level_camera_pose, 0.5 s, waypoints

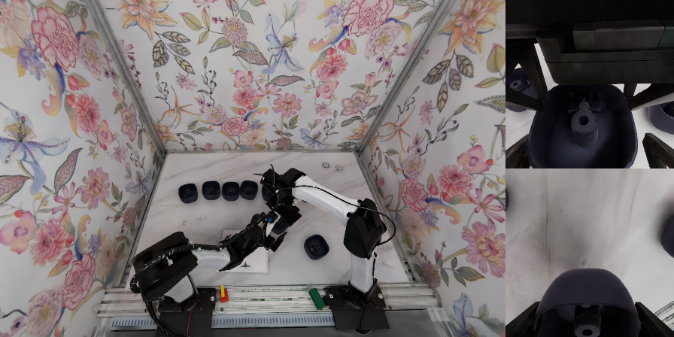R 121 786 397, 3 100 0, 66 -2 -75, 84. L 90 792 363, 68 36 63, 68 1 -74, 96. Camera 910, 0 77 64, 100 0 0
R530696349503600500566498425084 L523698341568536563568501426096

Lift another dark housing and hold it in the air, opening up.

R530696349503600500566498425074 L523698341569536563568501426096
